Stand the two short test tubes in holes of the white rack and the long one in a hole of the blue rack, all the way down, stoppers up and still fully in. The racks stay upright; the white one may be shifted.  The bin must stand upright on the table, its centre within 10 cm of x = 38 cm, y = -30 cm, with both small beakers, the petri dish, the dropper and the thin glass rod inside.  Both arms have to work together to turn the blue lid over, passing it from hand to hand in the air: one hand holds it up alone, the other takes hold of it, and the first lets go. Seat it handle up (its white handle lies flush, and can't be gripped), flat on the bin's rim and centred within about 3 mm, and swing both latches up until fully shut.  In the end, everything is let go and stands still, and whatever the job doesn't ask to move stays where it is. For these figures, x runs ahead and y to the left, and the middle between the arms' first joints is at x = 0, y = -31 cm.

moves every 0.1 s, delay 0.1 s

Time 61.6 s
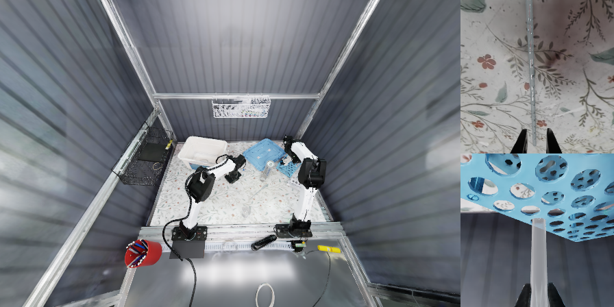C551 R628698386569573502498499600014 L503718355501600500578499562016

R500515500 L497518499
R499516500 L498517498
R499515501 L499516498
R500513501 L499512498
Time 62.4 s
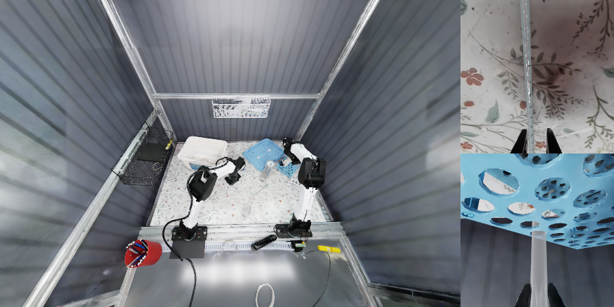C551 R628701386569573503498498600014 L502724356501600501578499562016

R499516500 L497510495
R499514500 L497507496
R499514500 L498506497
R499513500 L497505496
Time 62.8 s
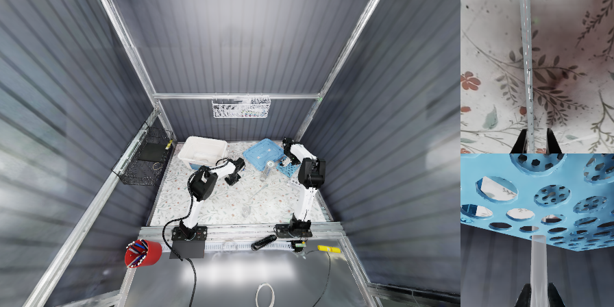C551 R628701386569573503498498600014 L502725355501600501578499562016

R499513500 L497506496
R499513500 L497505496
R499512500 L497504496
R499509500 L499503498
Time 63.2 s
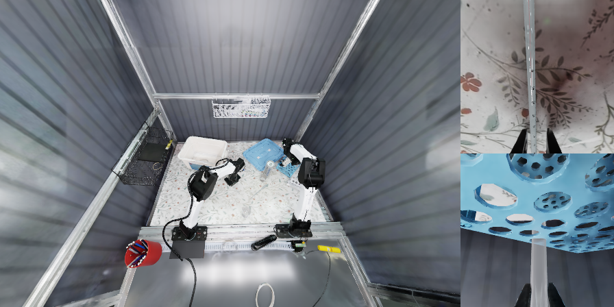C551 R628703386569573502498498600014 L502726355501600500578500562016

R499505499
hold
hold
hold
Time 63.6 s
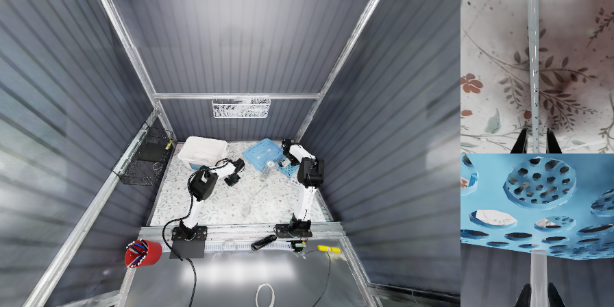C551 R628705386568573502498499600014 L501726355500600500578500562016

hold
R499499499499500500519 L500500499500500500484
R500499499499500500519 L500500499500500500484
R500499499499500500512 L500500499500500500495
hold
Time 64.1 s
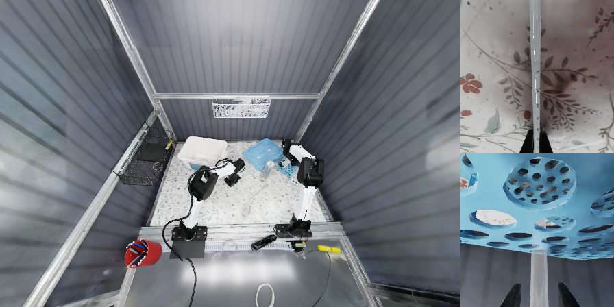C551 R628705386568573502498499600033 L501726355501600500578500562005

hold
hold
R494493497499501500500
R489487494498501501500
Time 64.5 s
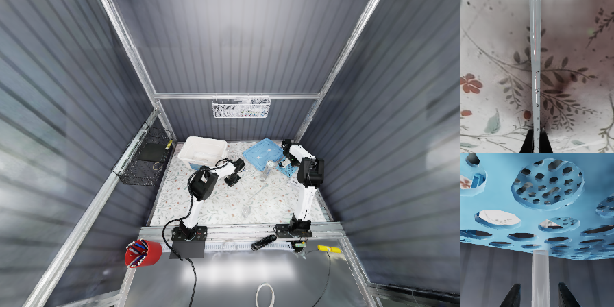C551 R628705386568573501498501600033 L501726355501600500578500562005

R485481496 L500491500
R481476499501501502500 L501483500
R480476501503501505500 L510475500
R481478500504502508500 L519468501
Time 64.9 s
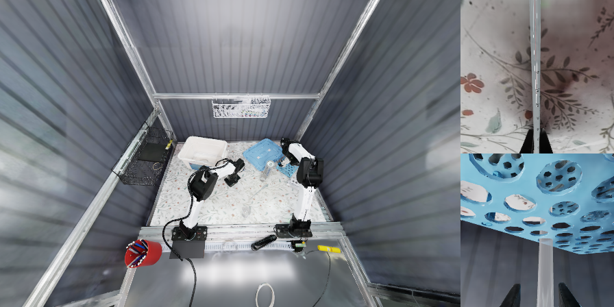C551 R624700385568574499498502600033 L501726354499600498578502563005

R485475498505503511500 L524457502503497500496
R486470498506503512500 L522455495504494503496
R486462498508504514500 L513447491505493504496
R486456497510504515500 L506437494506493504496
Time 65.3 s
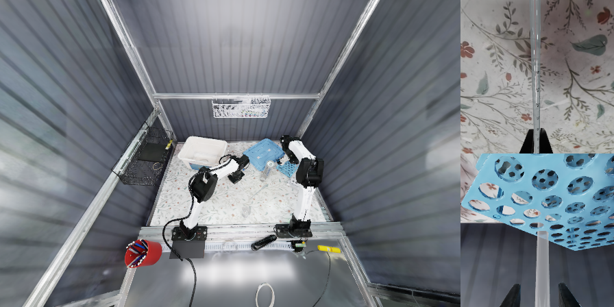C551 R620695386560580499500500600033 L510713354501600503576498564005

R476447496513505517500 L496426500509493501496
R467441494516506519500 L490416505511493499496
R459448493516505517500 L482421505510494498496
R453459491514504514500 L478428507509495497496
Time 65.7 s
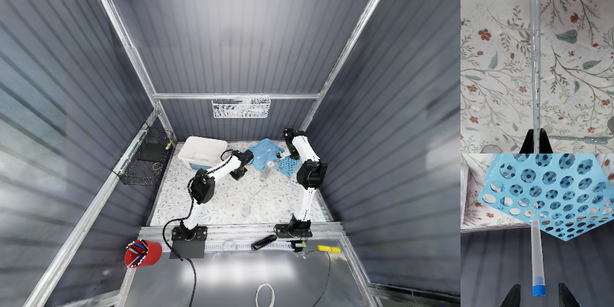C551 R614682386548587507506488599033 L511695356501599510573492568005

R448470491512503512500 L475437506508495497496
R462479495509503510500 L478455506506496498496
R464480496510503509496 L476458510506496497496
R462478496511503509500 L474458512507496496496
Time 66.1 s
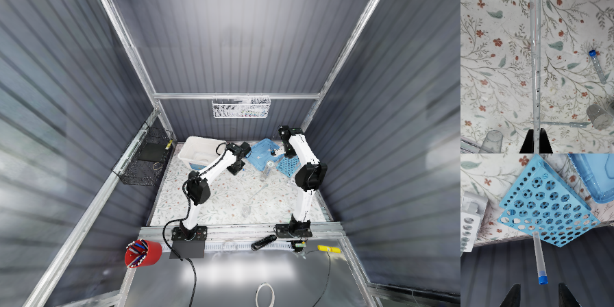C551 R600678384541590511507485599032 L506684358503599513570489571005

R456476495512503509500 L471452517508496494496
R463477496511502508500 L477456513508497494496
R463478496511503508500 L476460514507498494496
R462479496511504508500 L473465514506498494496
